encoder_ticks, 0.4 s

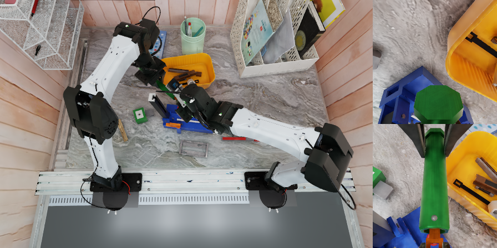R joints 55 91 63 -14 11 1, 282 48 149, 56 50 -66, 72 -68 10, 13. L joints -20 119 113 -83 13 -66, 362 130 136, -7 -21 -97, 72 -69 9, 24. Camera -18 20 808, 30 1 -95, -1 -100 -1
2677,3089,2767,1894,2174,2058,13,1821,3399,3328,1101,2198,1298,24

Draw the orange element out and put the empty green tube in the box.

2686,3018,2708,1879,2181,2065,5,1849,3427,3361,1088,2200,1327,12
